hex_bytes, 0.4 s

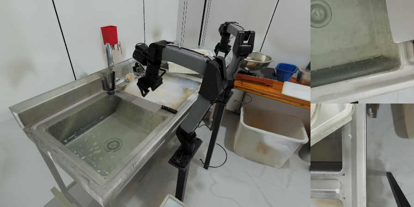R 523 410 1316, 12 93 34, 81 11 -57, 61. L -35 405 727, -17 93 33, 71 -12 69, 62. Camera 707, 0 55 84, 100 0 0

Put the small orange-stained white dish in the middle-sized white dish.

done
